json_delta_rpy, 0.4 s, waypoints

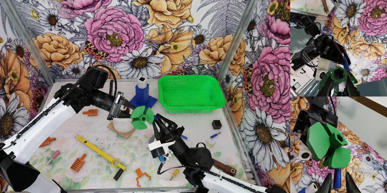R 197 -97 354, 60 60 53, -3 -65 76, 24. L 213 -28 362, -25 -92 -31, 68 -39 61, 22. Camera -145 -50 876, 65 -1 -76, -2 -100 0

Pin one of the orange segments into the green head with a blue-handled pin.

{"right": {"position": {"x": 0.1, "y": 0.5, "z": 0.3}, "rotation": {"roll": 0.0, "pitch": 0.0, "yaw": 0.1}, "grip": 0.00}, "left": {"position": {"x": 0.0, "y": 0.0, "z": -0.2}, "rotation": {"roll": 0.0, "pitch": 0.1, "yaw": 0.0}, "grip": 0.00}}
